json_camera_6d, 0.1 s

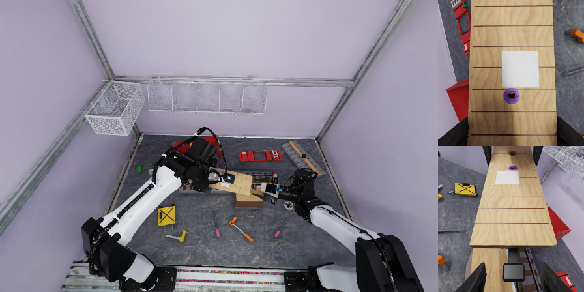R 150 170 753, -91 -10 41, 21 -95 23, 55. L -27 123 718, 35 30 89, -20 95 -24, 80. Camera 859, 1 -64 -77
{"right": {"position": [0.150, 0.170, 0.753], "rotation": [-0.363, -0.296, -0.884, 0.208, -0.950, 0.233], "gripper": 0.055}, "left": {"position": [-0.027, 0.123, 0.718], "rotation": [0.915, 0.099, -0.391, -0.204, 0.950, -0.238], "gripper": 0.080}}

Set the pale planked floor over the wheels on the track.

{"right": {"position": [0.150, 0.170, 0.753], "rotation": [-0.363, -0.296, -0.883, 0.209, -0.950, 0.233], "gripper": 0.052}, "left": {"position": [-0.027, 0.123, 0.718], "rotation": [0.915, 0.099, -0.391, -0.204, 0.950, -0.238], "gripper": 0.039}}
